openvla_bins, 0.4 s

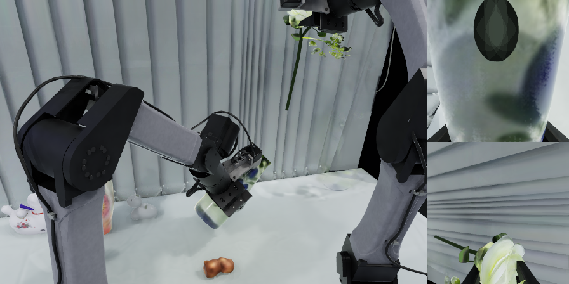R 182 -261 707, -48 -5 87, -3 -100 -7, 33. L 35 122 804, 29 42 86, 62 60 -50, 81. Camera 560, 0 -90 -43

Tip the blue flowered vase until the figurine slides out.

128 128 128 128 128 128 0 133 126 133 133 130 118 108
